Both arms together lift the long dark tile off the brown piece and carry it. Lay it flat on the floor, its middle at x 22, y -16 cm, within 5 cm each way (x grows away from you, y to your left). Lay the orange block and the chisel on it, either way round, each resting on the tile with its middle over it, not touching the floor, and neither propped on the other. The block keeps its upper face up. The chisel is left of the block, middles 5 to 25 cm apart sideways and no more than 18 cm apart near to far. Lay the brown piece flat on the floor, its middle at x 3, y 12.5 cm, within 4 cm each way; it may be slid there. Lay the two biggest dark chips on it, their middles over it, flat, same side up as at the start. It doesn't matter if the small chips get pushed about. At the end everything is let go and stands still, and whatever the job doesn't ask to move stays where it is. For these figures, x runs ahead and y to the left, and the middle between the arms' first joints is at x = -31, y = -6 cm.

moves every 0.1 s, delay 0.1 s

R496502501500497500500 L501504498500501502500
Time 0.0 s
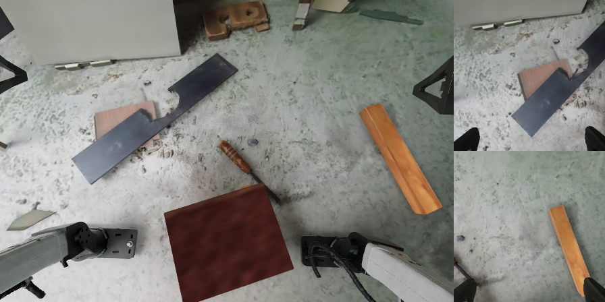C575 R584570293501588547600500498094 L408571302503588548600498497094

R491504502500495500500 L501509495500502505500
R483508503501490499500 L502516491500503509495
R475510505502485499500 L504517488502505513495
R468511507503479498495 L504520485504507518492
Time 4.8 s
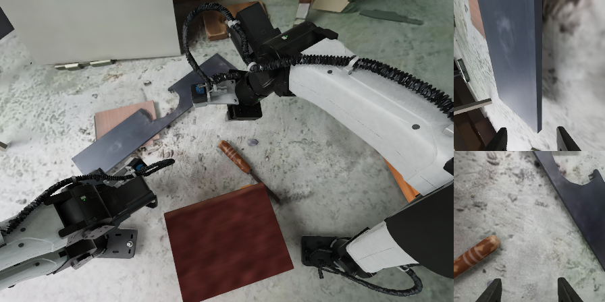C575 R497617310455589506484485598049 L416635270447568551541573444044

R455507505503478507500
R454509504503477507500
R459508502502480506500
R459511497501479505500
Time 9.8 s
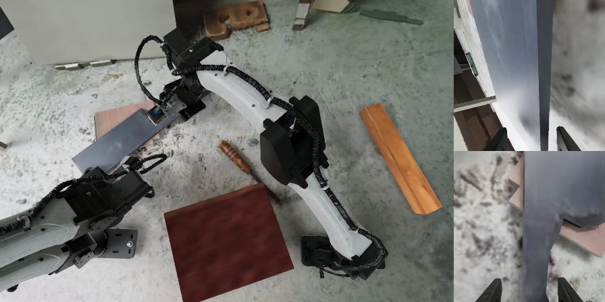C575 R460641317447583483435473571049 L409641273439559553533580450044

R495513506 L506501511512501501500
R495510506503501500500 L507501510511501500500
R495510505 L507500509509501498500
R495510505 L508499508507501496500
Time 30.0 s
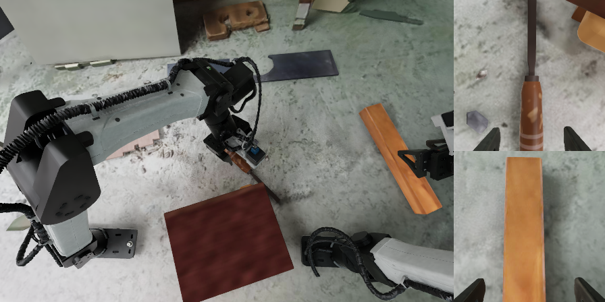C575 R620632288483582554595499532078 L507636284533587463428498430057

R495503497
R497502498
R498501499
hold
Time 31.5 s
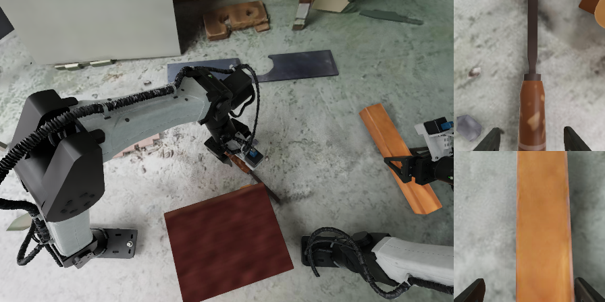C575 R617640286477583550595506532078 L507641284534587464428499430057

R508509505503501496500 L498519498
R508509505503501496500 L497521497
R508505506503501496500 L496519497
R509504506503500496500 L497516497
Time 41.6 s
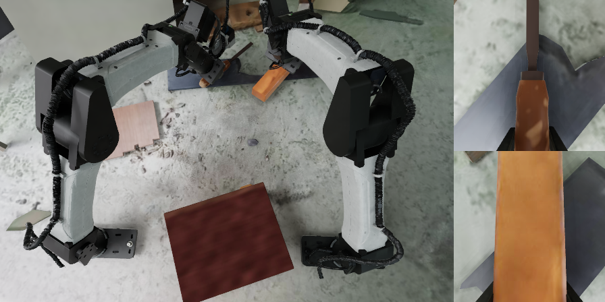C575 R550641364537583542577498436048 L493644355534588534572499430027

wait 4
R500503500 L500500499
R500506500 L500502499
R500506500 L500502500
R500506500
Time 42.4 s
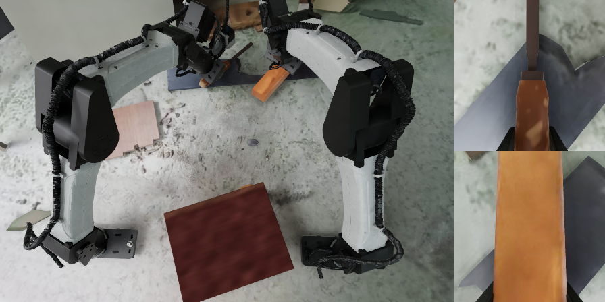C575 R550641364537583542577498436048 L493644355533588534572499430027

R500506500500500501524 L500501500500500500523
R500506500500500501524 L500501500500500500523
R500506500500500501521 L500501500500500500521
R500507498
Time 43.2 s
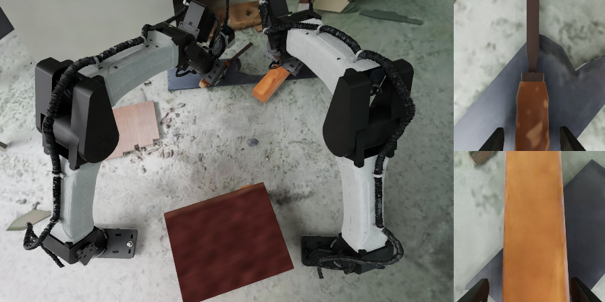C575 R550641365537582544577500436071 L493644355534588534572499430050

R501506496
R501498496 L500494499
R500488498 L500487499
R500474498 L500473499
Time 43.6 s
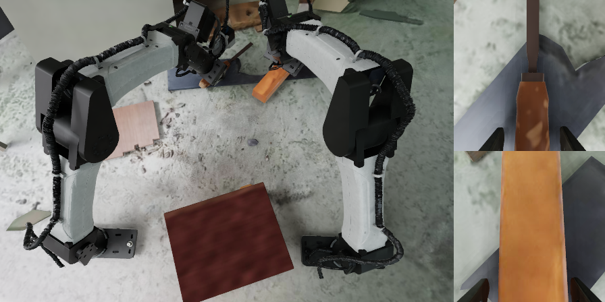C575 R550642365537582543577499436071 L493644355534588534572499430050

R500459499 L500459500
R498452496 L498448499
R496452491 L494445496
R496463485497495500500 L484455488498502502500
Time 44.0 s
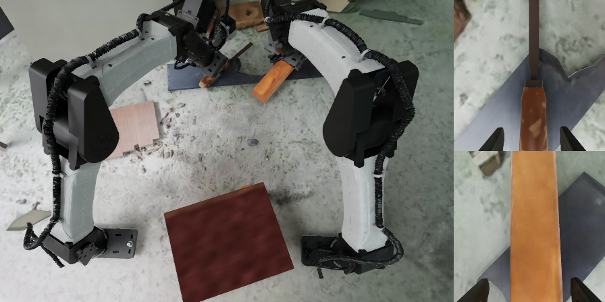C575 R550635365537582543577499436071 L494637357534588534572500430050

R494466485497491500500 L477460483498504503500
R492467486497486501500 L466465480498505503500
R490471486496482501500 L458473476498506503500
R490476488496482501500 L462482476497507503500
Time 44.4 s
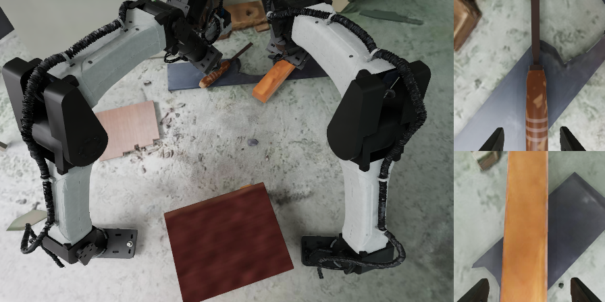C575 R550631361536584540580494440071 L488630353532589532570501429050

R488480489496481502500 L463488476497508503500
R486480490497480503500 L465489475497509503500
R485479490498480503500 L462489471497509503500
R486476496501484504500 L473485480499508501500
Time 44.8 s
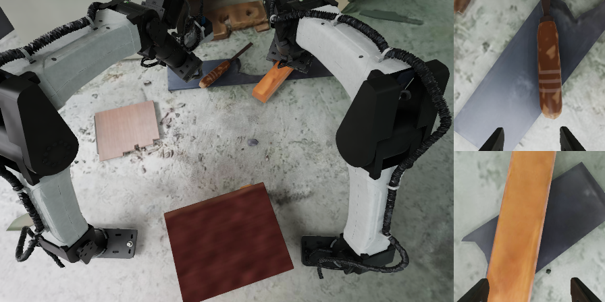C575 R549632356531587537588488454071 L475631347529592527567501426050

R485476496501484504500 L472484480500508501505
R484477495501482504500 L470486478499509502505
R484479490499480503500 L463489472498509502500
R485478494501484504500 L472487480499507501500
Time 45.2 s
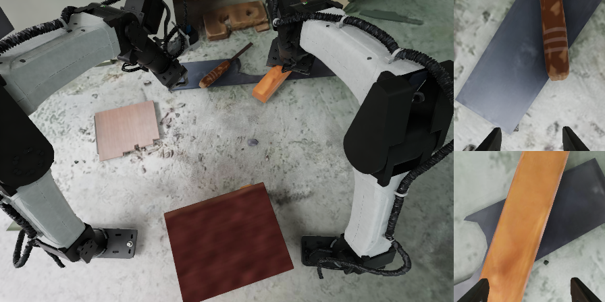C575 R547632352526589536593486467071 L465631342527593524563501422054

R484478495501484504494 L471487479498508501500
R483479494501482504494 L471489476498509502500
R482480490499480504500 L464492469496510503500
R484479494501484504500 L471491474497507502500
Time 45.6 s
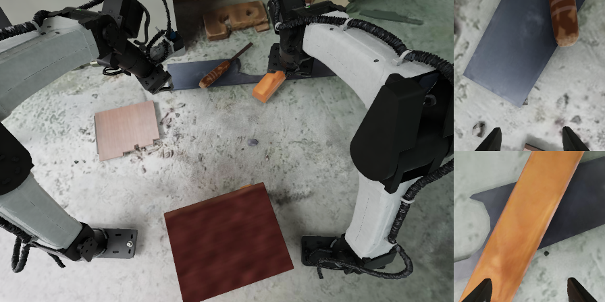C575 R546632349522591535597485480066 L455630338526594522558503419054

R483478494501483504500 L471490475497508502500
R483479492500482504500 L470491472496509502500
R483480489499480504500 L464493467495509502500
R484479493500484504500 L471492472496507501500
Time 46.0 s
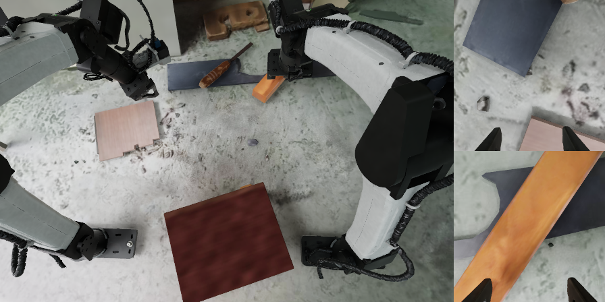C575 R544633346517593533599484493066 L445631333524595520554504416054

R484480492500483504500 L472492471495508501506
R484481490499482504500 L472492470495509502506
R483482486498480504500 L466494465494510502500
R485480489499484504500 L473493469495508501500
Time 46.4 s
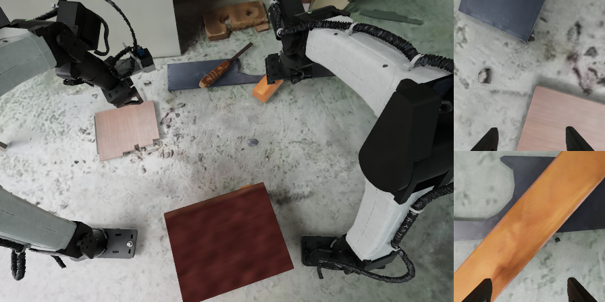C575 R542633343513594531599485507066 L434631328522596517550504413060

R485481488499484504500 L473493469495508502500
R485482486498482504500 L472494468494509502500
R484483482496480504500 L466495464493510503500
R485482486497484504500 L472494468494508502500
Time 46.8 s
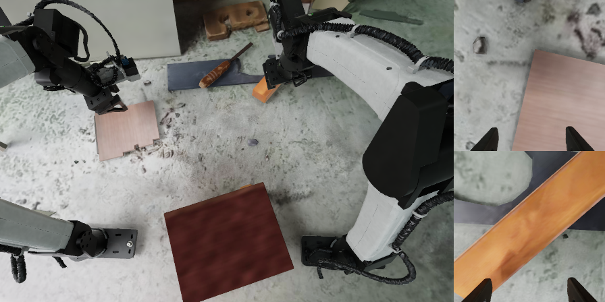C575 R540633341509595529597485520066 L424631323520597515545504411060

R485483484497483504494 L472494467494508502500
R486483481496482504494 L471495465494509503500
R486484478495480503500 L465496462493509504500
R487483482496484504500 L472495466493508503500
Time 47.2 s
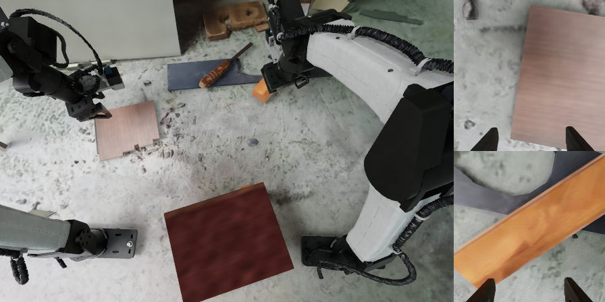C575 R538633338504597526593486535060 L412632317518598512540504408060

R486484481496483504500 L472495466493509503505
R486484479496481505500 L472495464492510504505
R485485477496480505500 L468496461492510504500
R483484473498476506500 L466498461492509504500
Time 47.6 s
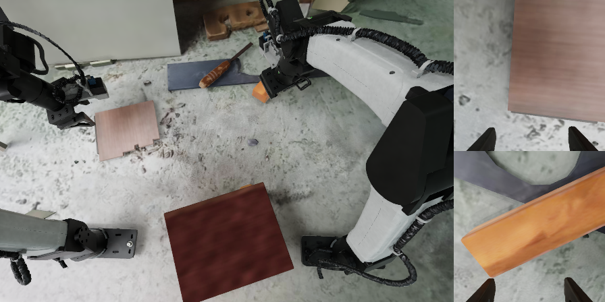C575 R536633334501598522587489548060 L401632312514599510535504406064

R481485471499473508500 L470501462492510503500
R479485471500470510500 L480506467492508502500
R477484475502469511500 L488510471493507500500
R475483479503468512495 L497506478494505499500
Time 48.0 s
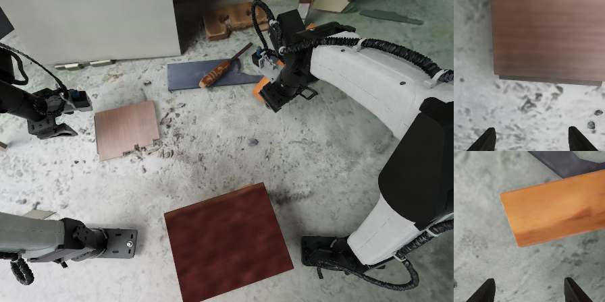C575 R534635324494599515574494567060 L392635306511599505529502404064

R473483479504467513495 L500502484496504499500
R473483479504467513495 L501498490497502500500
R473484478504467514500 L501498490497502500500
R474484478504467514500 L501497489496501499500
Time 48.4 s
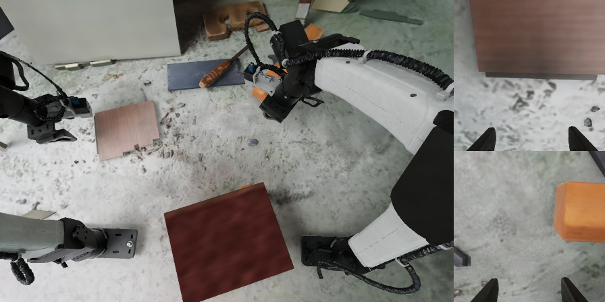C575 R531635318485598511556499583054 L391636304511599505527501404064

R474484477504467514500 L502497489496501499500
R474484476503467514500 L502497489496501499500
R473484475503467514500 L503497489496500499500
R475484476503467514500 L502497490497500499500
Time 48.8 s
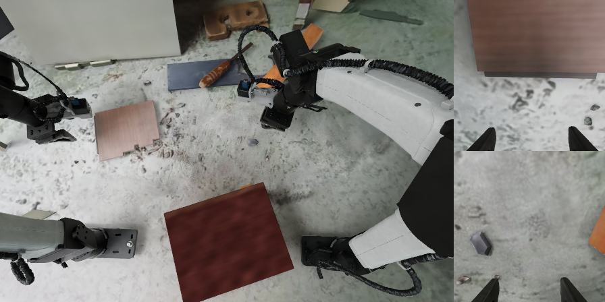C575 R527636311476597505531503595053 L391636304511599504526501404064

R477485476502468514500 L502497493
R479484479502468514494 L501498496
R481484480502469514494 L501499498
R482488478500473512500
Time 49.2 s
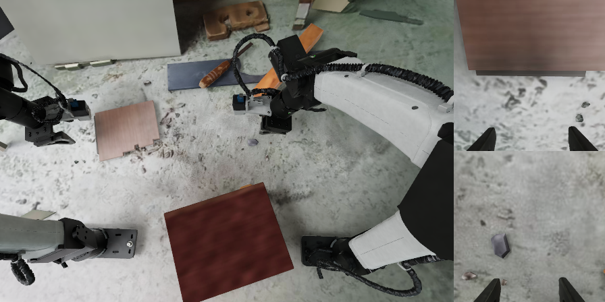C575 R523636308469595500504502600049 L392636302512599502526499404064

R483490476499479510500
R485493475497484509500
R487495476496488508500
R489495481497492507500
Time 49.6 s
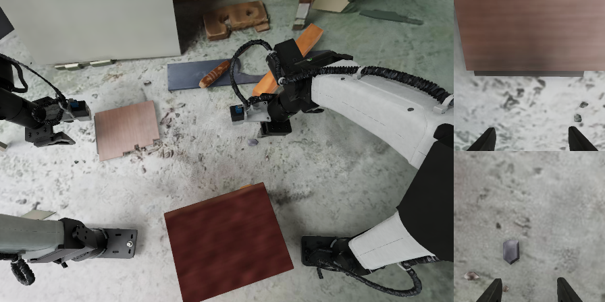C575 R521637304465594494485501599048 L392636302512599501526498404064

R489495484497495507500
R488496486498496507500
R487495489499496508500
R487492492500497508500
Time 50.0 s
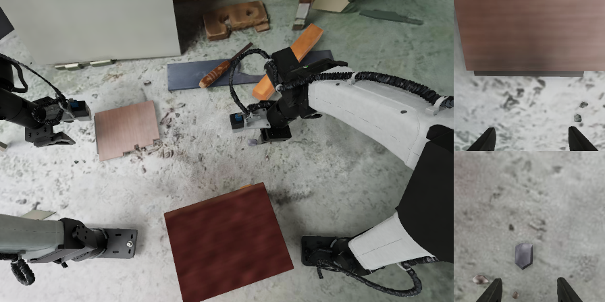C575 R521639301466594491483503599048 L392636302512599501526498404065

R487489494500497508500
R488487495500497508500
R488487495500497508500
R489487495499497507500
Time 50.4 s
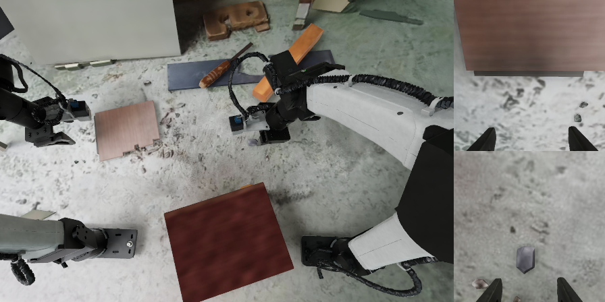C575 R520640300466594492483502598048 L392636302512599501526498404065

R489487495499498507500
R490487495500498507500
R493488496500498505500
R496491497500499503500
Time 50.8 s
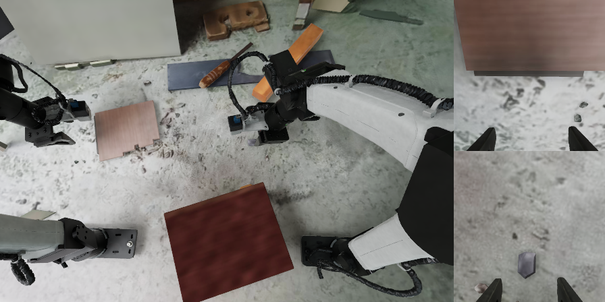C575 R518638300462592491482502598048 L392636302512599501526498404065

R498497498
R500501498
R501501498
R502502499
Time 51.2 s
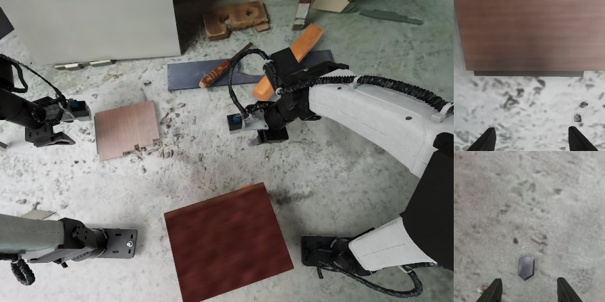C575 R517637299459591491481501598048 L392636302512599501526498404065

R502501499
R502501499
hold
hold
hold
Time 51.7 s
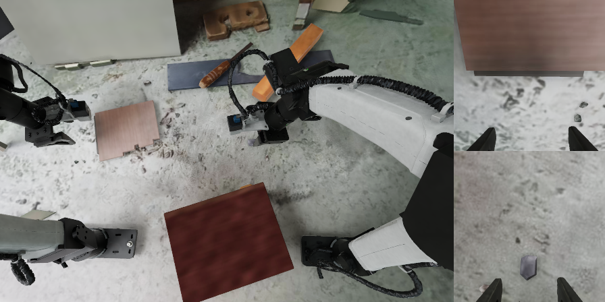C575 R517637299460591490481502598048 L392636302512599501526498404065

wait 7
R500502501500502500500 L503503495
R501502501500505500500 L505505489
R501504501500509500500 L506512486
R502506500501513500500 L504516490
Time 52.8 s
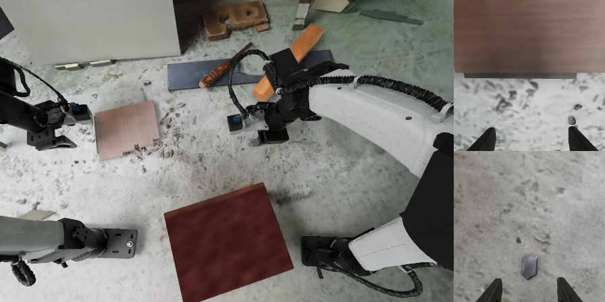C575 R517637299460591490482502598048 L393637299512599501526497404065

R502512500501515500500 L502523497
R502515501503516500500 L499526502
R500519506504512501500 L498524506
R498524508505509501500 L497522506
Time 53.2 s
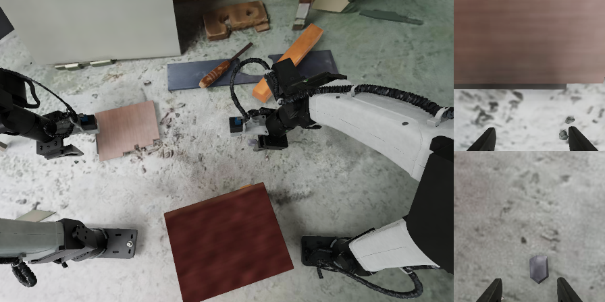C575 R519641296460591492493506600048 L394642295512599501526498404065

R497521509506505501500 L498518505
R498522508505504500500 L499514503
R499518506503503500500 L503510503
R500516504 L507510502
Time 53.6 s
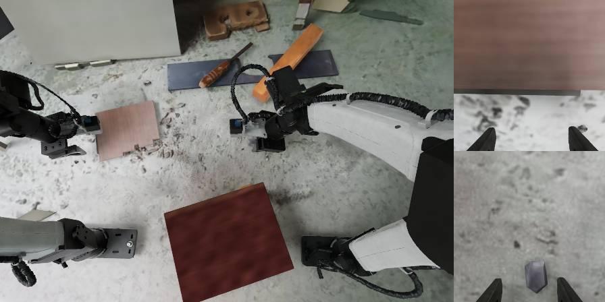C575 R518645298458591497498502600048 L394645297511599504526501404065

R501515502 L510510502
R502514500 L513510501497499499500
R502514499 L514510502497499499500
R502512499 L513509502497499499500
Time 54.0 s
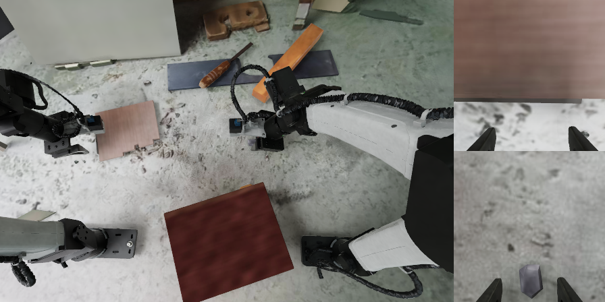C575 R518647298458591497499502600048 L396646298511599504525501403065

R501507501 L513509502497498499500
R500502502 L512509502497498499500
R500502500500500499495 L513509502497498499500
R500502499500500499495 L514509502498498499500
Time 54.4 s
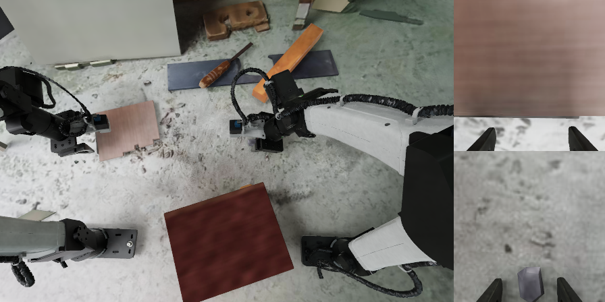C575 R518648298459591499500501600047 L399646299511599504525501403065

R501502498499499499493 L518509503498498499500
R501502496499499499493 L521509503498498499500
R501501496499499500493 L524507505498498498500
R501501497499499499493 L530507506499498496500
